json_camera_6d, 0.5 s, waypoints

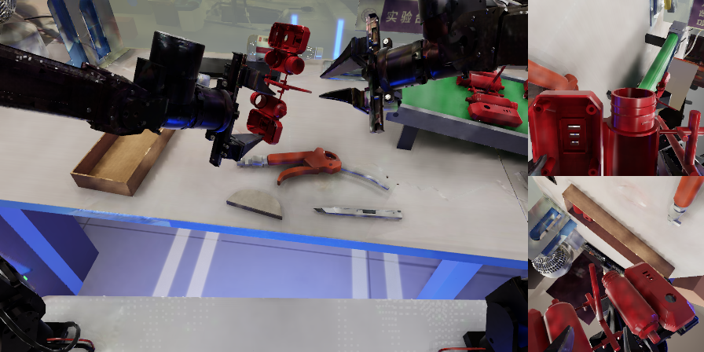R 96 -142 547, -80 6 60, 1 100 -9, 32. L 0 -98 576, 71 -4 71, 27 -90 -33, 69. Camera 491, -2 -69 -73
{"right": {"position": [0.096, -0.142, 0.547], "rotation": [0.603, 0.067, 0.795, 0.010, 0.996, -0.092], "gripper": 0.032}, "left": {"position": [0.000, -0.098, 0.576], "rotation": [-0.654, -0.423, 0.627, 0.271, -0.905, -0.328], "gripper": 0.069}}

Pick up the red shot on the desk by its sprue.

{"right": {"position": [0.055, -0.146, 0.573], "rotation": [0.590, 0.084, 0.803, -0.006, 0.995, -0.100], "gripper": 0.031}, "left": {"position": [-0.001, -0.098, 0.576], "rotation": [-0.654, -0.424, 0.626, 0.271, -0.905, -0.329], "gripper": 0.029}}
